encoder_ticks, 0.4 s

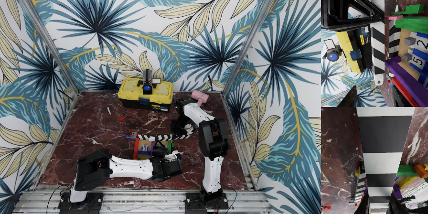R joints 16 115 88 -69 -21 92, 321 -150 75, -22 32 -92, -96 -23 15, 24. L joints -77 117 76 -30 -69 29, 242 -61 117, 93 8 -36, -36 13 -92, 52. Camera -109 -63 898, 62 -1 -79, 0 -100 2
2225,3361,3049,1259,1806,3098,24,1166,3382,2914,1704,1264,2378,52

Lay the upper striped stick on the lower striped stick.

2272,3360,3096,1207,1769,3234,12,1163,3432,2923,1780,1183,2427,52
